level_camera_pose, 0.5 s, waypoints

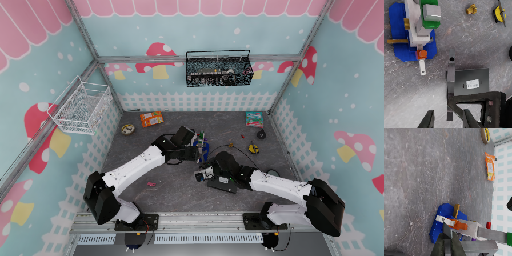R 57 748 357, -65 59 47, -19 -74 65, 8. L 21 687 381, 50 81 29, 86 -43 -29, 31. Camera 876, 0 78 63, 100 0 0
R514687339435559547481426565008 L505672345550581529586457471031

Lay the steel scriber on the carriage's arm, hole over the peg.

R512684339430554547484424563000
